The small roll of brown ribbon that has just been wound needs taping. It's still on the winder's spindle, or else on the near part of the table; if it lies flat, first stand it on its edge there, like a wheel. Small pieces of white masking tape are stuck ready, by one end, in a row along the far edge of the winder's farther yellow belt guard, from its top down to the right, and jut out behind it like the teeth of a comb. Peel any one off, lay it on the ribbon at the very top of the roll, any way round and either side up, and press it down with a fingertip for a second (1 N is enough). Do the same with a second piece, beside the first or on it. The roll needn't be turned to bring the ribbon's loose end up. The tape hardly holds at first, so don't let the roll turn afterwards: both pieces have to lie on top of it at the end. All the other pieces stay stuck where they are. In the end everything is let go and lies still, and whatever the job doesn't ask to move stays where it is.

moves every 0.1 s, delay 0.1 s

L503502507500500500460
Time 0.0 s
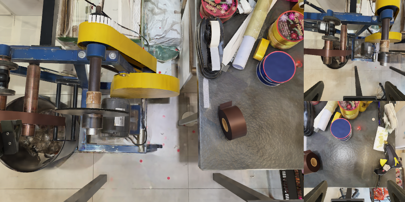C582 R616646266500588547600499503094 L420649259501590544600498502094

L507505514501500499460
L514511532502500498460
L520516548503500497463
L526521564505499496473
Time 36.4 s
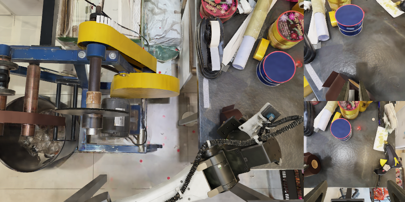C582 R616646266500588547600499503094 L570682266548569554575500434015

L496500497
L494499494
L493498492
L492496491499502501500
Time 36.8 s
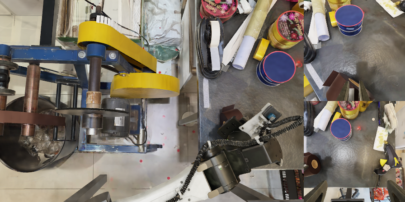C582 R616646266500588547600499503094 L569682265547570554575501433015

L492496493
L492491496
L492490496
L492490496
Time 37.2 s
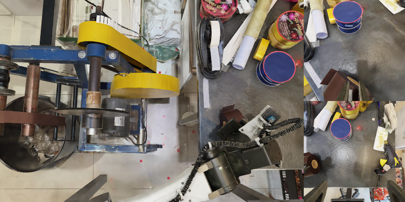C582 R616646266500588547600499503094 L569684264547571553574501433015

L492490496
L492490496
L494490496
L497491498
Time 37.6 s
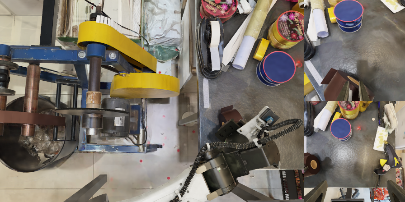C582 R616646266500588547600499503094 L568684264546571553574502433015

L499492499
L500492499
L500493500
L500495500
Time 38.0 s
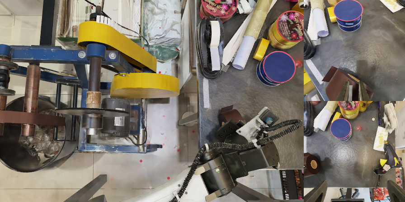C582 R616646266500588547600499503094 L567683263547571552574501433015

L500497501
hold
hold
hold
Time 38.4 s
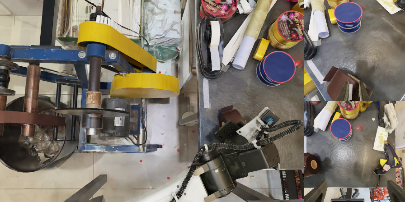C582 R616646266500588547600499503094 L567681263547571552574501432015

L496501499500499501500
L491501498
L491500499
L495497500
L501494502
L501496502
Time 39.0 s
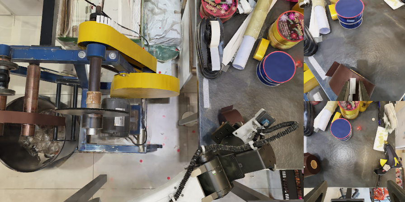C582 R616646266500588547600499503094 L565682262546572552573502432015

L501497502
L501497502
L502496502
L502496502
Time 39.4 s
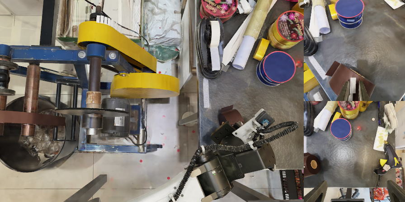C582 R616646266500588547600499503094 L565682262546573552573502432015

L502496502
L502496502
L502496502
L501497502
L501498502
L500498501
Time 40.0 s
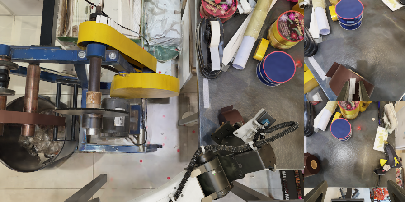C582 R616646266500588547600499503094 L565682262546572552574501432015

hold
hold
L500500501500500501485
L500502501500500501485
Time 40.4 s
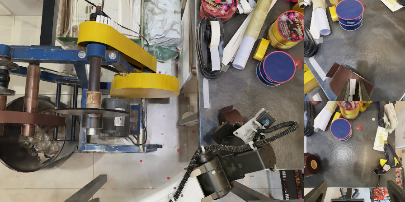C582 R616646266500588547600499503094 L565682262547571552574501432015

L500504500
L499507500499500502500
L499510499
L499512499499500503500
L499513499499500503500
L499514499498500504500
L499515499498500503500
L499514499498500503500
L499514499498500503500
L499514499498500503500
L499514499498500503500
L499514499498500503500
L499514499498500503500
L499514499499500503500
L499513499499500503500
L499513499499500503500
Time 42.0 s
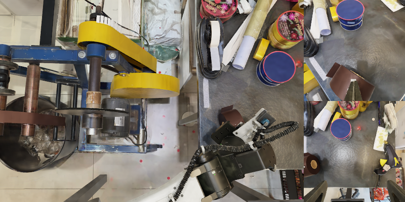C582 R616646266500588547600499503094 L565682262546571552574502433000

L499512500499500503500
L499512500499500503500
L499509500
L499505499
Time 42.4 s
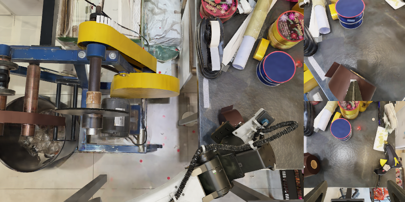C582 R616646266500588547600499503094 L565683262545572552574502433000

L499505499
L499505499
L498505500
L498505500
L498504500
L499504499
L499504499
L499504499
L498503500
L498503500
L498503500
L499503499
L499503499
L499503499
L499503500
L498503500
L499503500
